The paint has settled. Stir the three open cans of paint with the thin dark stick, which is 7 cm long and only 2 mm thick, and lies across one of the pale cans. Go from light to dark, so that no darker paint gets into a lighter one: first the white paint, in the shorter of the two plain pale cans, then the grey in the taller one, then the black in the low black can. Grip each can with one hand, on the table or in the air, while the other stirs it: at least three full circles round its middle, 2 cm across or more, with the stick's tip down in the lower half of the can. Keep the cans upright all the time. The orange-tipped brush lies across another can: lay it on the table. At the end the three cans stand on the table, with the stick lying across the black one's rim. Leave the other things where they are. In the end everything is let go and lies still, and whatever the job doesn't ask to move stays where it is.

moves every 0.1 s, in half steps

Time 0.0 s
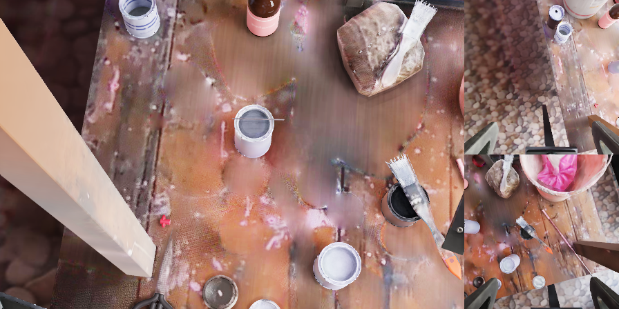C574 R569670282518587547594499466094 L425670329517589543595496470094

R493502513504488500460 L511496512508506498460
R488504525507474501460 L520494525517514498460
R488536533508452498473 L557506531528534494460
R490564537507436496493 L591516530537554489479
R499602532502424495500 L629532517542572482489
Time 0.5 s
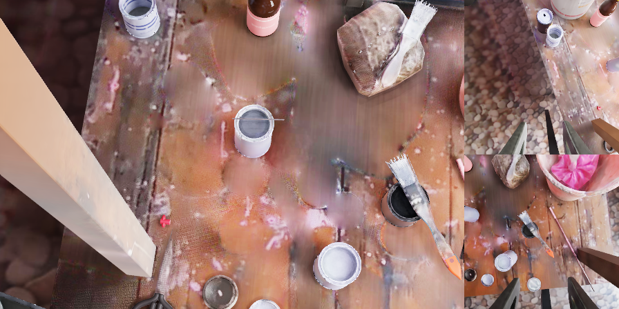C574 R569681284508589545599498485049 L433677332524586544589498455036

R502616533502416492500 L647534512549582476500
R505624531502416492500 L659540508547590470500
R505626531501418493500 L661538509548592467500
R506614533500432496500 L661538509544594463500
R507610535498446496500 L661538504542596459500
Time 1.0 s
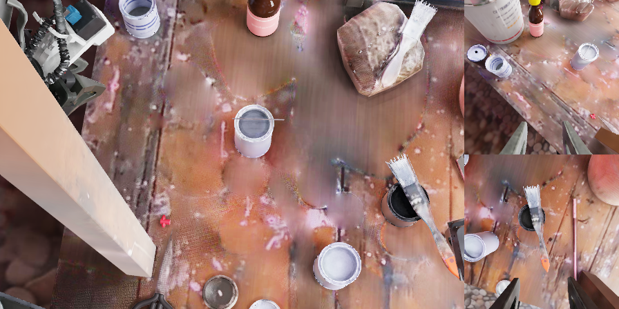C574 R571709286491593535596499528049 L459694330557575535554498416036

R502586529502464499500 L658550502533594460500
R497566524503476501500 L651564494525592462500
R494544519504486503500 L636560495518578465500
R493534513502492504500 L619554497513566468500
R492522506502494504500 L595540499511546474500
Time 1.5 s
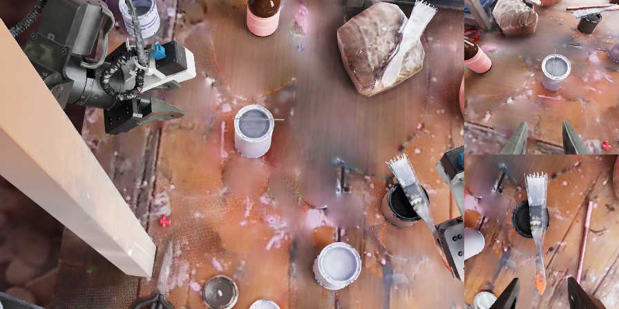C574 R571722288488594532592499538049 L483715330576565505511495401036

R492514502500494504500 L578528501508532477500
R491508500500496504500 L561510499508522482500
R491506500500496504500 L548504497506516486500
R492506498498496505500 L534498495503512489500
R492506498498496505500 L524492494502510490500
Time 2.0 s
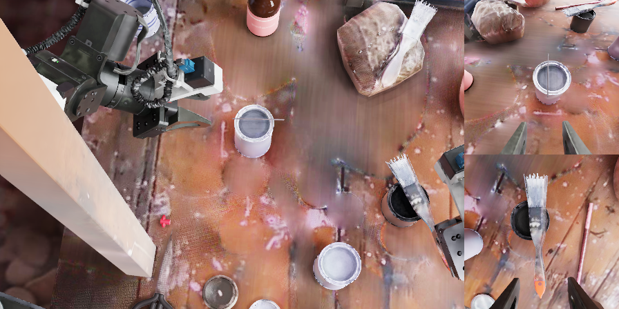C574 R571722289487593533592498539049 L490721330578562500502497400036

R492506498498496505500 L518490495500508491500
R494506497 L515488494500508491500
R495504496 L515490494500508491500
R498504496 L515490494498508492500
L514490492498508492500
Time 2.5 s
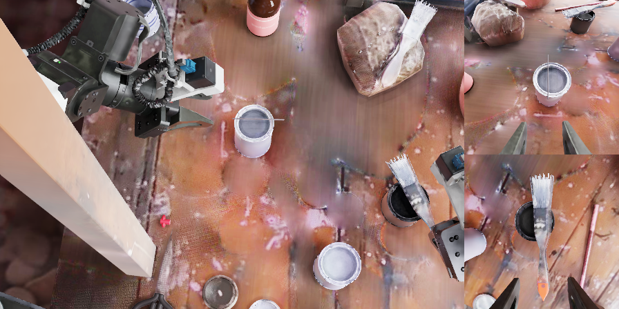C574 R570723289485593533591500541049 L491721329579561499501497400036

L512490493498508492500
L511488499501506493500
L508488502502504495500
L505492504
L502494504
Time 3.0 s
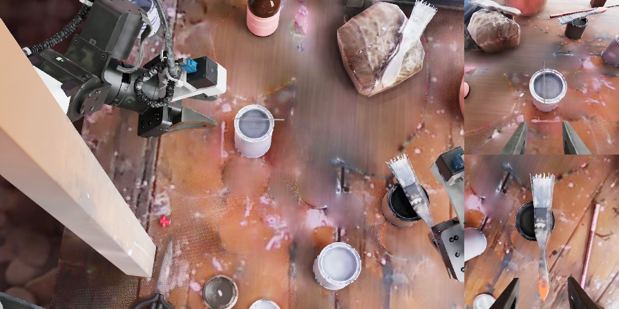C574 R570723288485593533591501541049 L493720329581558496498496400036

hold
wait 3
R501502511504502498500 L501502502
R504506520507502496500 L503502505503498501500
R501530527508502498500 L512508505
R496550531507500496500 L519514506
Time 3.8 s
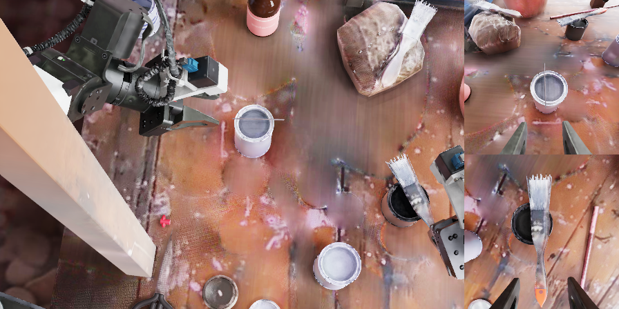C574 R570726290485593533591500541049 L494720329581558496497497400036

R492560523502500499500 L526524502
R490556519500500500500 L527528504
R489532517 L522526504501496502500
R490514515504500498500 L516526505499494503500
R491500514 L508522507500494504500
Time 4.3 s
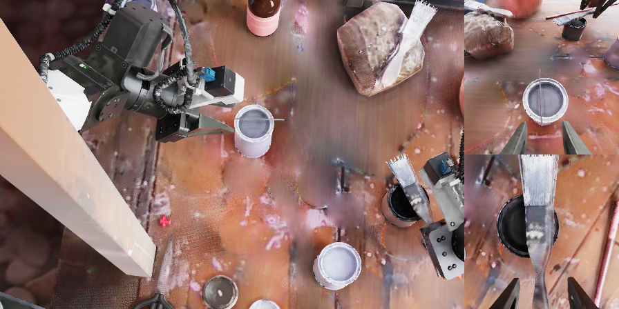C574 R570736290484594531591502541049 L499724328582557493494497400036

R492498511 L504518507498494505500
R491498509 L499512507500494504500
R492498506 L499508507500492504500
R492500506 L499506507500492504500
R492500506 L499506507500492504500
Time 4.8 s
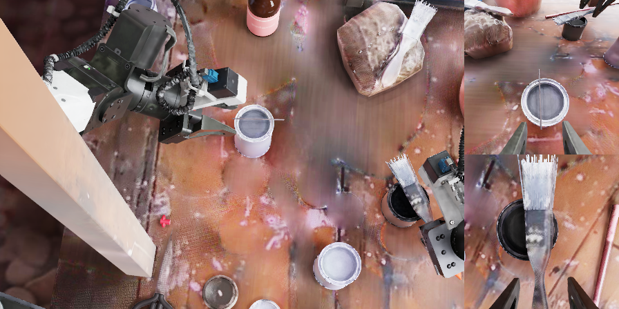C574 R570735291484593532591501541049 L499725328582557493494496400036

R494500506 L498508508500492504500
L497506506500494504500
L497506504
L498504501
hold
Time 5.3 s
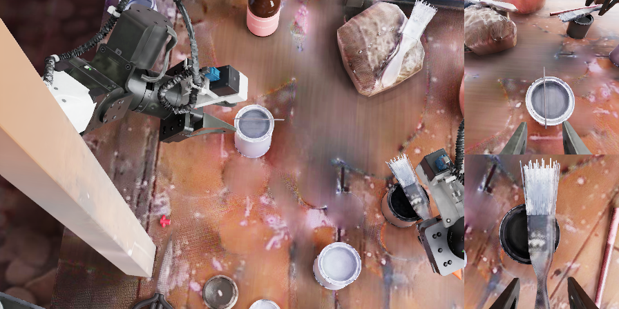C574 R569735292485593533591501541049 L499726329581559496497497400036

hold
hold
hold
R500498500500500500460 L499502498500500500465
R500498500500498500460 L499502498500500500465
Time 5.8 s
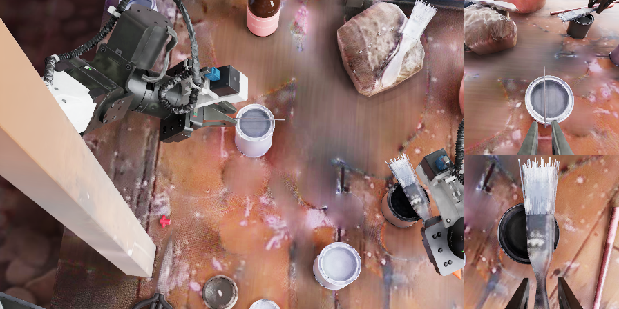C574 R569735292485593532591500540019 L499726329581559496497497400007

R500500500500500500471 L499502498500500500487
R500500500500498500492
R500498500500498500495
R500498500500498500495
R500498500500498500495
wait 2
L496502497
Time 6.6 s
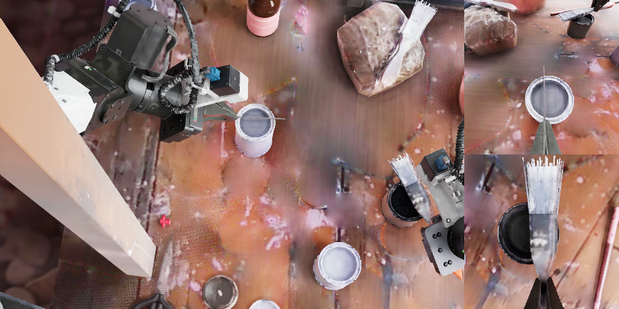C574 R569735292485593532591500541006 L499726329581559496497497400000

L497504495
L491498491495502503500
L486492487492502506500
L480478497493496508500
L476460506495488512500
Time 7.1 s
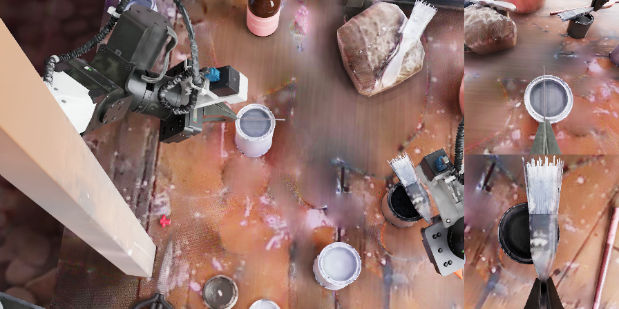C574 R569735292485593532591500541006 L499725328580559496498496400000

R497498495496500502495 L450466518493462529500
R496498488494502501495 L427476530491436546500
R498482492494504501495 L408472527485410560500
R500464496496508502495 L393472517481394569500
R486454517500522500495 L393470499471386572500
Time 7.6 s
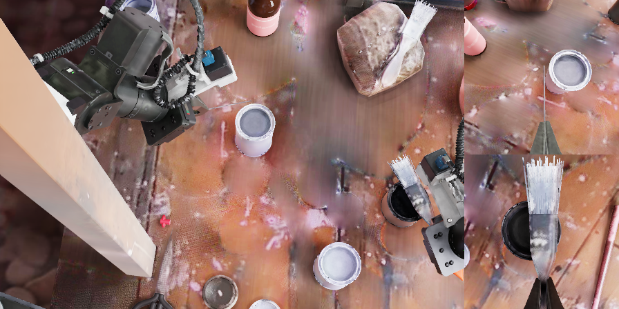C574 R569734291485594530592502540006 L488722330557581518538493408000

R472450537504534498495 L395462491467380570500
R430460565506540499495 L405456483461376562500
R403470586508542498495 L410456471456376558500
R386502600504542500495 L423468462444376553500
R383528608504542500495 L432480450435376548500
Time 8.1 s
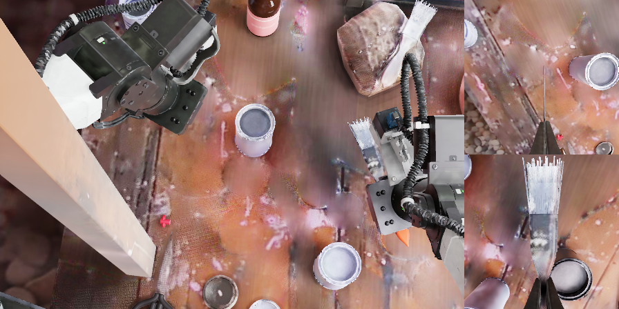C574 R549730304489594531596501529006 L481712329516597519589494456000

R398544607507538501495 L448478442428378539500
R409548606509532500495 L462470434427378528500
R437542590513526500495 L485462429423380512500
R456536578516520500495 L501460427419382501500
R481528549513516500495 L517454430415384486500
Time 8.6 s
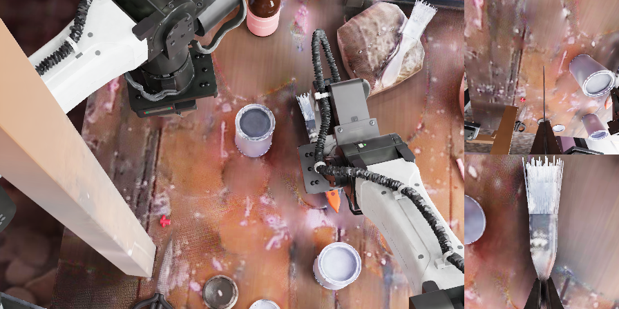C574 R532743317493595530598501520006 L483708324509599488596494526000

R494522535511512499495 L534450432415386473500
R501512527511510499495 L538444427420398466500
R501504522509508500495 L541440428427410462500
R501502520509508500495 L528442433447434465500
R502502517508508498495 L519440447467452468500
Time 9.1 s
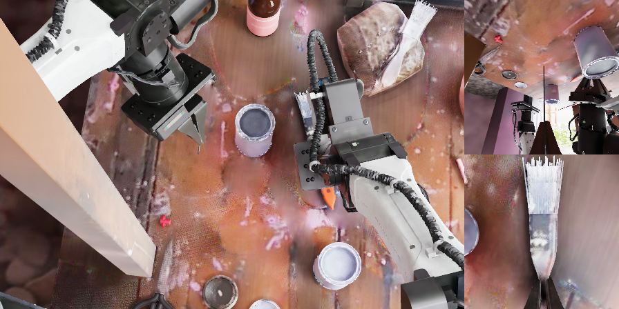C574 R532745319493595531598501518006 L489705313538585464567501574000

R502502517508506498495 L509458466481472476500
R501502515506506499495 L501480477485482485500
R501502515506506499495 L498488488489490492500
R502502512506506499495 L493488488491494496500
R501500511504504500495 L493478490494496494500
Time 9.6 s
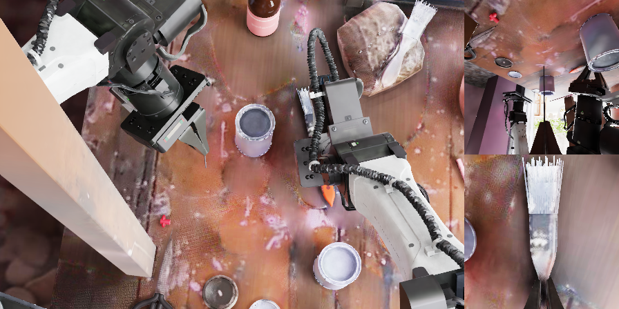C574 R532746320494594534599500516006 L490705310546581464561501580000

R500500504 L492478489493496495500
L490476490493496495500
L490474490493496495500
L490474490494498497500
L490476490494498497500
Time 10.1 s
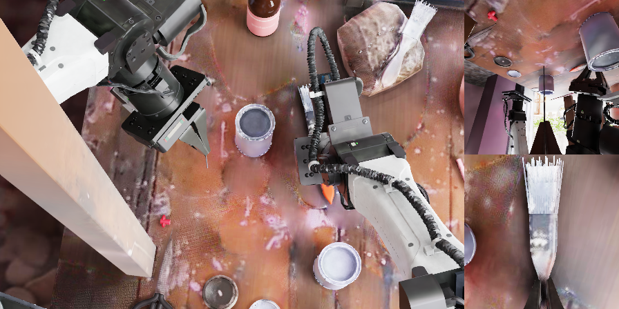C574 R532746321494594535599500515006 L490705310547580463560501580000

L490476490494498497500
L490480490
L492486489
L496494493
L498498496
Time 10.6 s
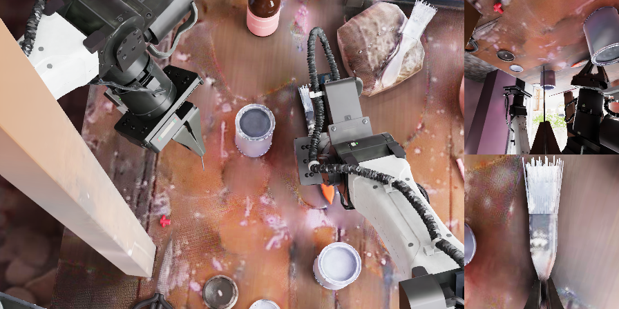C574 R532746321494594535599500515006 L489702309549578461559503581000

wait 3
L502500504
L502500504
L502500504
L502500504
L502500504
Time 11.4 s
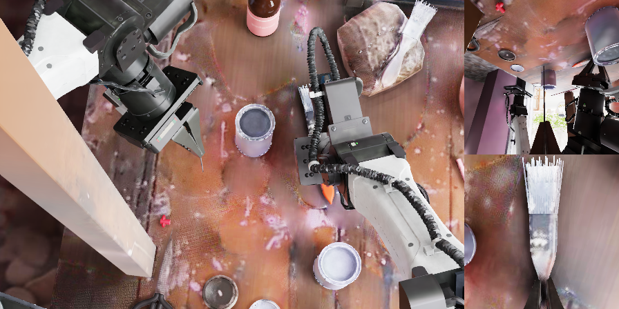C574 R532746321494594535599500515006 L488702308549578461559503581000

hold
hold
hold
hold
R499500498499500498540
R499500498499500498540
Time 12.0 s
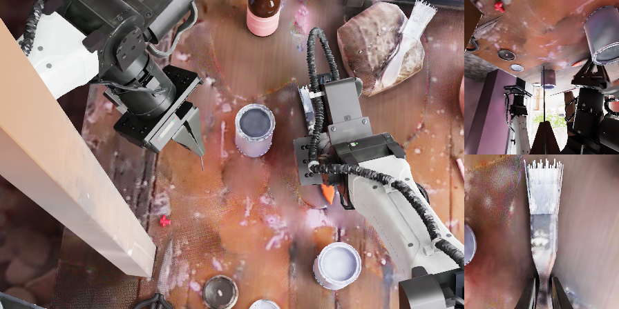C574 R532746321494594535599500515031 L489701308549578461559503581000

R502500499499500498540
R504500500499500498540
R506500499499502498540
R506502499499502498524
R506500499499502498508
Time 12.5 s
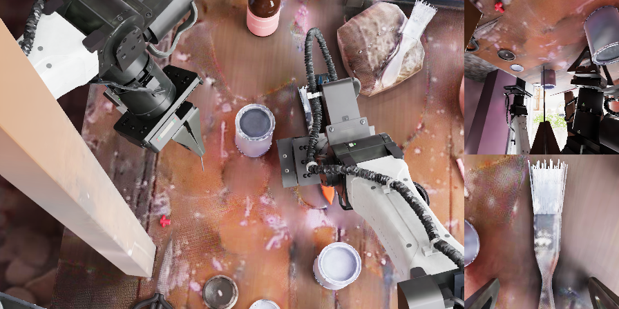C574 R531746321494594535599500516092 L489701308549578461559503580000

R504500500
R504500500
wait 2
R503500496
R502500492497500499500
R503484489
R504468486496502500500
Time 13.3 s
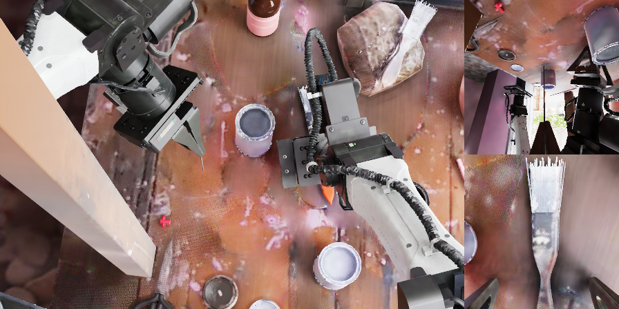C574 R532746321495594534599499515093 L489701308549578461559503580000

R501434506515510503500
R499402523536520508500
R507382492563536507500
R511374458583548507500
R517382405594558502500
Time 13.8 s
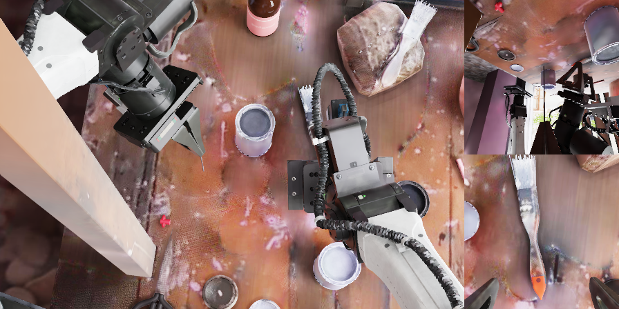C574 R535737308504587549600495500093 L489701308549578461559503580000

R519382388604564499500
R527386377608566494500
R533388371610568493500
R515400388601554498500
R501414400590540502500
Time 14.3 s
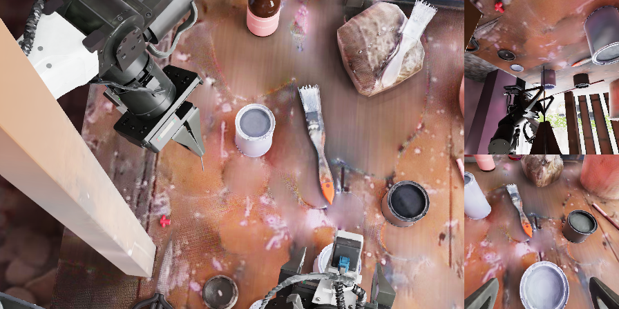C574 R534725278526550583596492475093 L489701308549578461559503580000

R488440440565524506500
R484464470547514507500
R507492496529512503500
R521508505518510499500
R519506506513508502500
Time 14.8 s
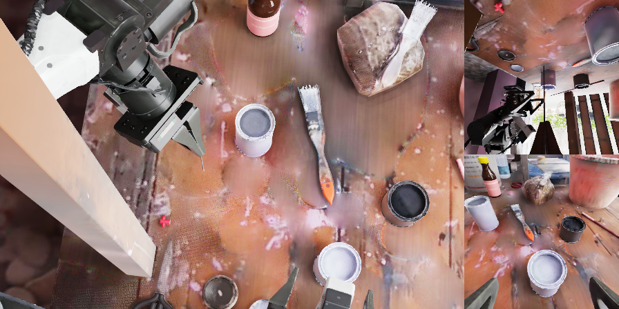C574 R532723272530533589595497469093 L489702308549578461559503580000

R513500507511506503500
R509492509510506502500
R510490506510506502500
R507490505509506500500
R507490505507504501500
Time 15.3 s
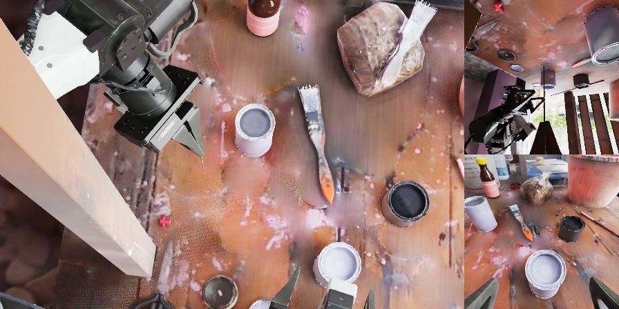C574 R532724272531532589595497468093 L489702309549578461559503580000

R507490505507504501500
R507488505508504502500
R506490503507504501500
R504492503
R501494502
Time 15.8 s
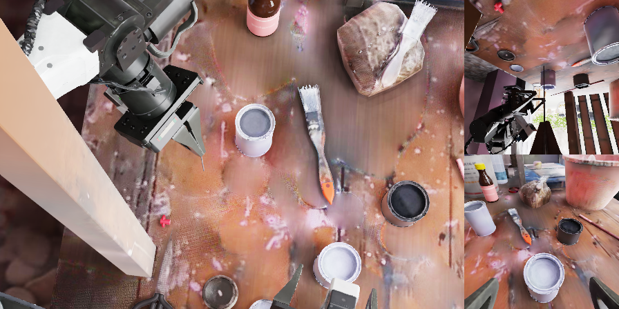C574 R533723273532530590594498467093 L489702309549578461559503580000

R501496502
hold
hold
hold
hold
R483496511506496511500
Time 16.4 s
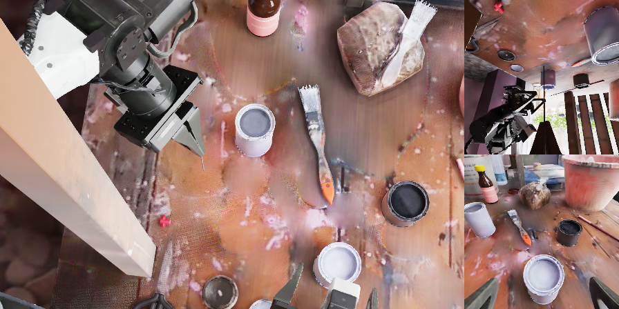C574 R533723273532529590594499466093 L489702309549578461559503580000

R468490521510492519500
R473510535511492521500
R480530543509494518500
R501564536500496504500
R508578528493496495500
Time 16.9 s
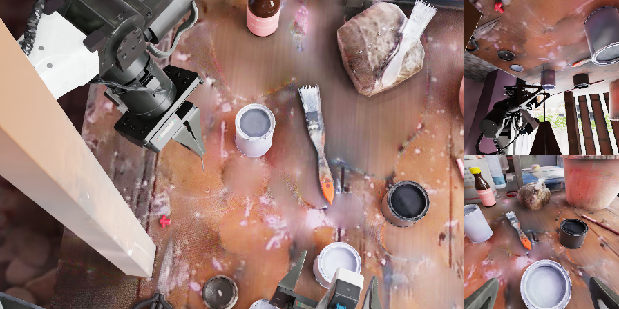C574 R535729278534526590593501464093 L489702309549578461559503580000

R503558519492494498500
R495538512494494501500
R485516510497492506500
R485514506497492506500
R488514502496494505500
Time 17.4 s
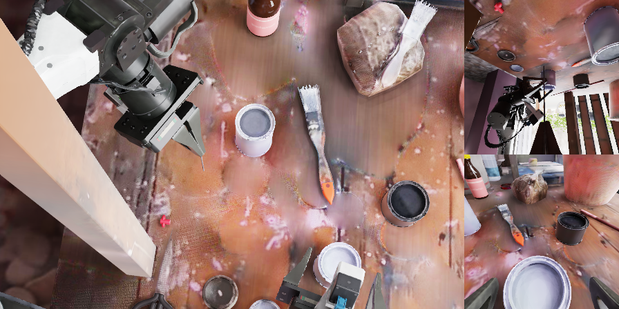C574 R537734279535527590593499464093 L489702309549578461559503580000

R489516501495494503500
R489516501495494503500
R489516501495494503500
R489512501496494502500
R491508500
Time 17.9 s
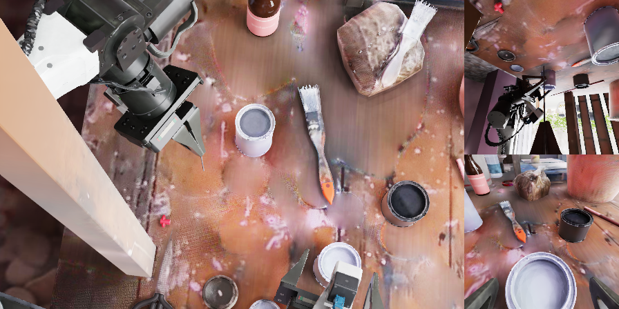C574 R536736279533529590594499466093 L489702309549578461559503580000

R496504500
hold
hold
hold
hold
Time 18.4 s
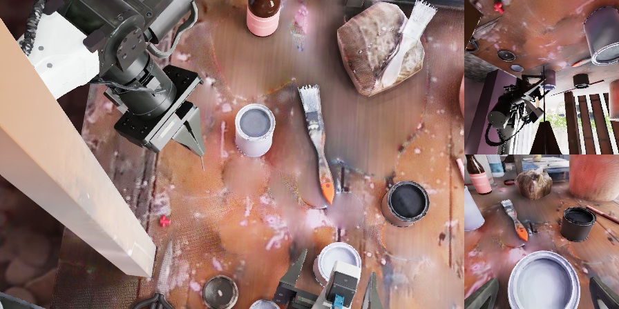C574 R536736280532529590594499467093 L489702309549578461559503580000

R500500500500500500460
R500500500500500500460
R500500500500500500470
R500500500500500500488
R500500500500500500489
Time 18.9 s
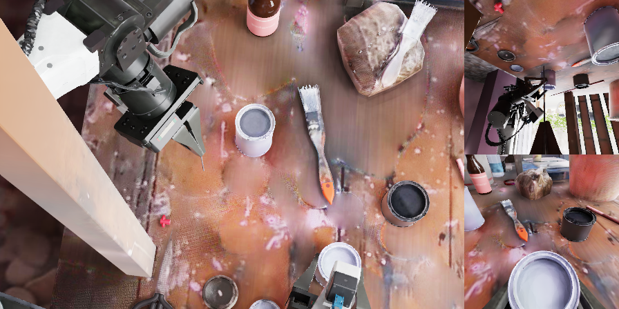C574 R536736280532529590594499467057 L489702309549578461559503580000

R500500500500500500489
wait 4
R504502495495500496490
R510504493493500490490
R490482503495492496490
R473460512500484500490
R427444530505456504490
R391436543509432509490
R365454550507406505490
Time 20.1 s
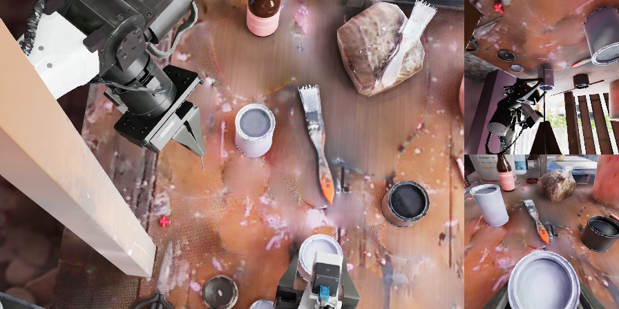C574 R527733283512532594599498488057 L489702309549578461559503580000

R349464554507388505490
R343480555505378504490
R337488551502372504490
R336470563507376512490
R344476561504382512490
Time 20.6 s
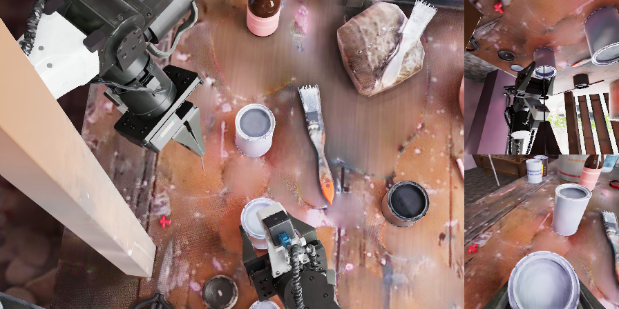C574 R507735296456538582588500547057 L489702309549578461559503580000

R375470558508404511490
R400462556510426510490
R430464535509450509490
R453462523511468508490
R472468511509480509490
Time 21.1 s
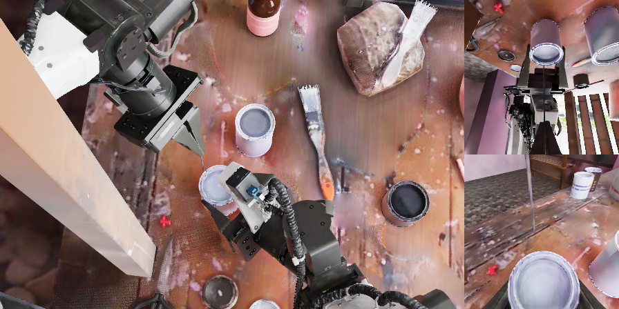C574 R494734305431535563568502573057 L489702309549578461559503580000

R480472509508486507490
R484470513508490507490
R485466515508492507490
R486464517511494508490
R487464518511494508490
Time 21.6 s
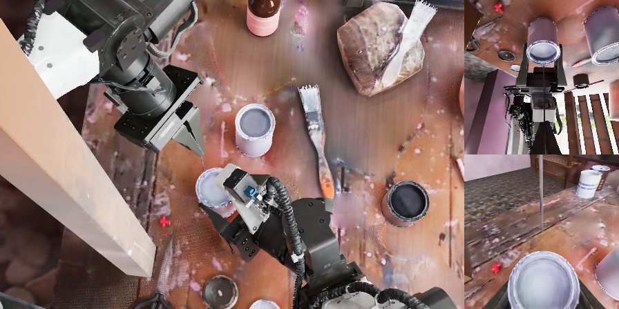C574 R493734305429535561565502576057 L489702309549578461559503580000

R488466516511496508490
R492474511507498505490
R496484505506498503490
R497486504
R497486504
